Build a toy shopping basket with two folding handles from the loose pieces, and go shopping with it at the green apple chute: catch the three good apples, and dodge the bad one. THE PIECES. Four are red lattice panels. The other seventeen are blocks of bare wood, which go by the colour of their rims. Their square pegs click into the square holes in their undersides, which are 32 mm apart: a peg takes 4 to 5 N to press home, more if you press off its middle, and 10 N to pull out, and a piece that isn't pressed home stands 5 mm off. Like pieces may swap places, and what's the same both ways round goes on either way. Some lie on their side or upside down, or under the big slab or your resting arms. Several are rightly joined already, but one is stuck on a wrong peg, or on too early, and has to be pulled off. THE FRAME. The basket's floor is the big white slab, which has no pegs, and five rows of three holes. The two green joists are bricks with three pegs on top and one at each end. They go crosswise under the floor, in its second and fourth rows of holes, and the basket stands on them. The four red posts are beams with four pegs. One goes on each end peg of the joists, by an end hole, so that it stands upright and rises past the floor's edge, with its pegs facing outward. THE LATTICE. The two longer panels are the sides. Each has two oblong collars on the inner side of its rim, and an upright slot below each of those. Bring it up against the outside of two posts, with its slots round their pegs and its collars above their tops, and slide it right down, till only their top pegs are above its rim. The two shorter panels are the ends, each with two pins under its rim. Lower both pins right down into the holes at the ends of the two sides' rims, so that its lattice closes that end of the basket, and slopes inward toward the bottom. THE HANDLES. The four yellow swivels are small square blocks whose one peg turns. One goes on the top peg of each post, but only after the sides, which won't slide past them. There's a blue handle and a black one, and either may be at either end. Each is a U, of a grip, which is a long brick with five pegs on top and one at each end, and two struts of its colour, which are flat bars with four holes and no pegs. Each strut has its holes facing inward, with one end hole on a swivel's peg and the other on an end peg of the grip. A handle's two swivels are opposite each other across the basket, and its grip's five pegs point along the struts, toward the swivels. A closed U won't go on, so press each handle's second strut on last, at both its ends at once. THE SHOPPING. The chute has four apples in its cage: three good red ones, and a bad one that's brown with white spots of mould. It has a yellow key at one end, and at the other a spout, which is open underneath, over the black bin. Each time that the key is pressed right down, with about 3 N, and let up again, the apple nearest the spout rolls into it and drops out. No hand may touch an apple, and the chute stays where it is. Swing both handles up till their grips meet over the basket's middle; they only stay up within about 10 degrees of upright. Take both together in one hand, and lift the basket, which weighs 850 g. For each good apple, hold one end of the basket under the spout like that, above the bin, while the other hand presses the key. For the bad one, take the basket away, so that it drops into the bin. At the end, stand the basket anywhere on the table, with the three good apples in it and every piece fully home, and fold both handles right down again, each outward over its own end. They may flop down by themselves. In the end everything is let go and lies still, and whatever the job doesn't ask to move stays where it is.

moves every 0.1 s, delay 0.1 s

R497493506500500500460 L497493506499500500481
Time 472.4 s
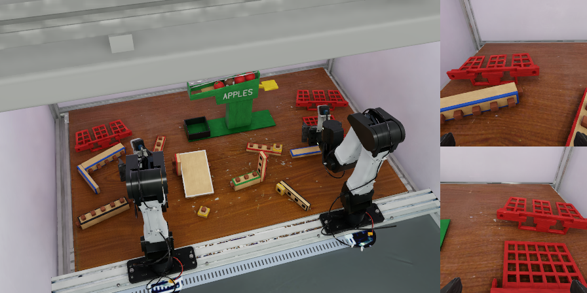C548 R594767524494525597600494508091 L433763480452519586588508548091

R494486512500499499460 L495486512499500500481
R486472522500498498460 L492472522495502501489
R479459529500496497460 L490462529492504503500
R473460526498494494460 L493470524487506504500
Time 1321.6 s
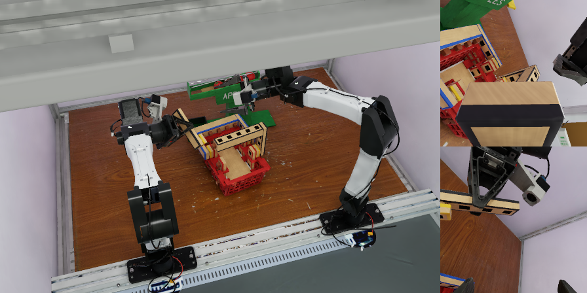C548 R503707487404525488473423558071 L482721470577534554553418476031

R510522498477504478500 L503518494524515512490
R512522496477504478500 L504517495525515512490
R513522493478505478500 L504516495525515512490
R515523491478505478500 L505517495526514512490
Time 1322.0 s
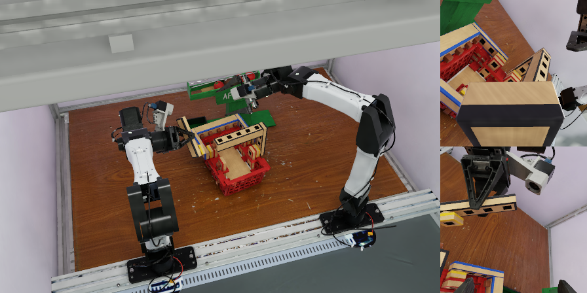C548 R506710486409539486464442573071 L483728468580533550557432453031

R516523489478505478500 L507518495526514511490
R516522488478505478500 L508518494526514511490
R517523486478505478500 L509517495526514511490
R518523484479504478500 L511516495526514510490
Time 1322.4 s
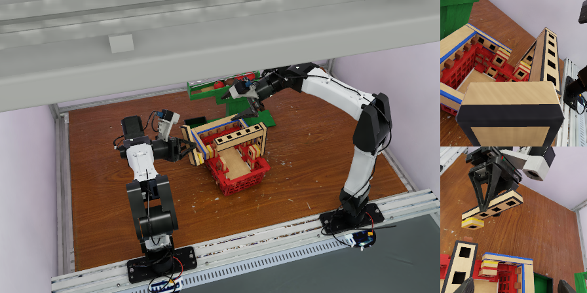C548 R510714484416552482459463583071 L484736467582532548557452434031

R517525483480504478500 L514517494526515510490
R516525482481503478500 L516518493526515509490
R513527483484502480500 L517515494525514508490
R510526485487501482500 L517512494523512507490
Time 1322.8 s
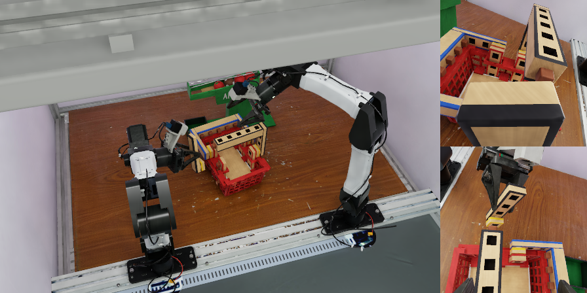C548 R515719481426563477459485590071 L488743465584530544552474419031

R507521486491499487500 L514505497518509505490
R504517488494498490500 L512501498514507503490
R502514490496498492500 L511499500512505502490
R500515491496498493500 L511500499509504501490
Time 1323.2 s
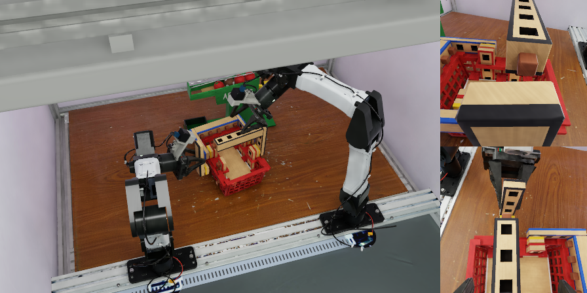C548 R517725479432569473459496591071 L492747464586528542546490412031

R499515492496497494500 L509500499506503501490
R500513493496498495500 L508499501504502500490
R500511493496498495500 L507499502
R500510493496498496500 L508503502
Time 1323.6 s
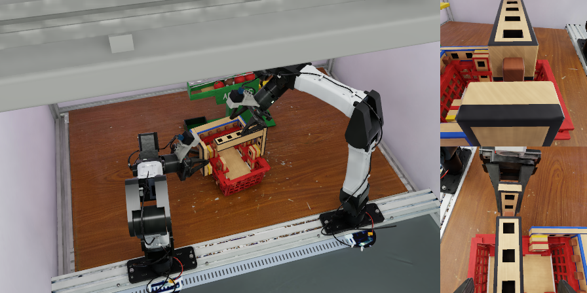C548 R517726478434570473459497591071 L494748464588526541543497410031

R500510493496498496500 L507503502500500501490
R500510493496498496500 L504503502
R500510493496498496500 L501503502
R500510493496498496500 L500503501
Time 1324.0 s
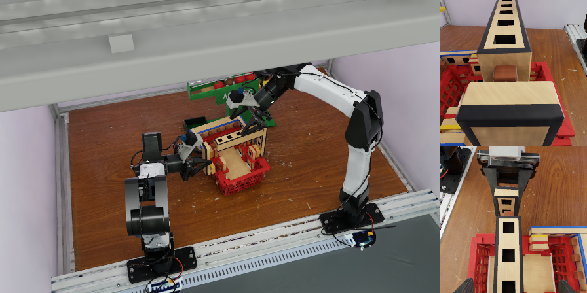C548 R517726478434570473459497591071 L496748464588525540542499409031

R500510493496497496500 L500503500
R500508494497498496500 L501503500
R501505495498498498500 L501503500
R501500497 L501503500
